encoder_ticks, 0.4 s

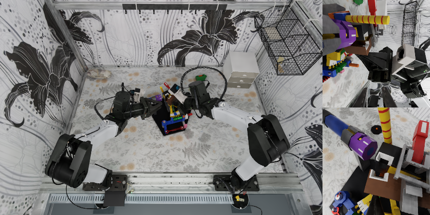R joints 31 97 61 -8 -21 -17, 358 -23 143, 41 65 -63, 84 -54 -1, 0. L joints -22 82 37 26 46 -79, 310 57 202, 37 -90 -23, 8 -22 97, 19. Camera -125 39 903, 52 1 -86, 0 -100 -1
2399,3146,2745,1962,1814,1856,0,1803,2977,2474,2348,2569,1154,19

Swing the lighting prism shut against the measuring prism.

2418,3164,2767,1978,1866,1886,0,1803,2977,2474,2348,2569,1154,20
